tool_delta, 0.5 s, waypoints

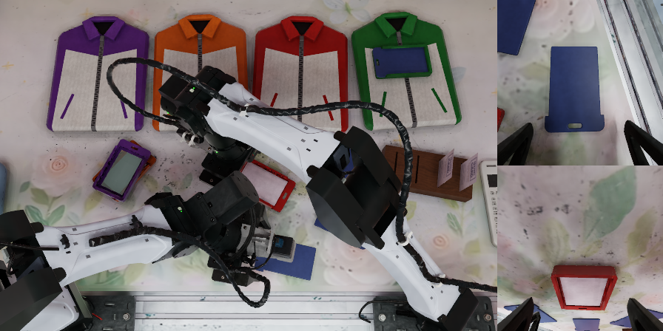R -20 830 257, 20 97 -13, 50 1 87, 90. L 7 845 108, 56 82 -15, -23 -3 -97, 90. Camera 872, -1 95 30, 100 1 0

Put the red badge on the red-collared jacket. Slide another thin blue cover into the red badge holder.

R512501522499503500501 L497496512502502502501
